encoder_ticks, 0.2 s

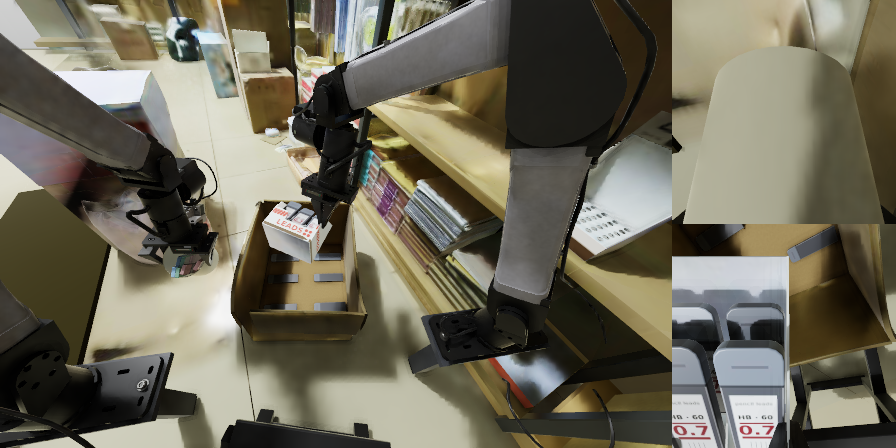R joints 39 116 88 -66 -16 69, 244 -48 -79, -26 17 -95, -52 -85 -1, 2. L joints -14 112 52 -38 -2 -12, 251 263 -193, -14 8 -99, -5 -100 -7, 85. Camera -68 2 277, 64 -16 -75, -15 -98 8
2496,3373,3044,1294,1861,2837,2,1888,3324,2642,1614,2030,1912,85

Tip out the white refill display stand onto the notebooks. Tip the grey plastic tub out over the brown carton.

2447,3441,3092,1263,1672,2815,0,1884,3314,2643,1617,2029,1906,44
